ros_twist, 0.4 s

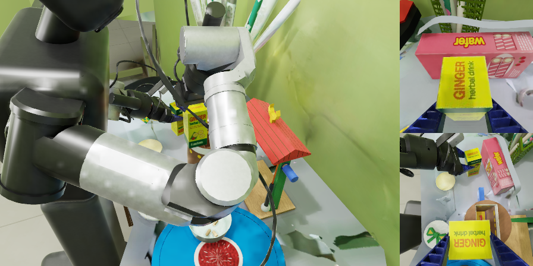R 281 50 344, -8 56 -82, 99 13 0, 54. L 263 307 121, 78 33 -53, 38 -92 0, 47. Camera 169 -611 851, 14 73 -67, 98 -19 0

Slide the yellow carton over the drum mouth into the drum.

right_twist: {linear: {x: 0.022, y: 0.001, z: 0.025}, angular: {x: 0.00, y: 0.01, z: 0.00}}
right_gripper: {position: 0.013}
left_twist: {linear: {x: 0.000, y: 0.000, z: 0.000}, angular: {x: 0.00, y: 0.00, z: 0.00}}
left_gripper: {position: 0.001}
